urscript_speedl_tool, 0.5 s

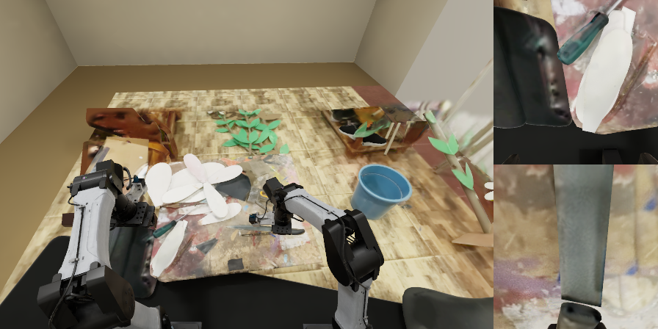R 122 801 378, 2 100 3, 9 -3 100, 25. L -339 645 327, 1 99 12, 100 -1 -3, 76. Camera 838, 0 75 66, 100 0 0

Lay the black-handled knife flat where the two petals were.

speedl(in_tool([0.000, 0.000, 0.025, 0.00, 0.01, 0.00]), a=5) # right
rq_move(216) # right
speedl(in_tool([0.000, 0.000, 0.000, 0.00, 0.00, 0.00]), a=5) # left
rq_move(50) # left
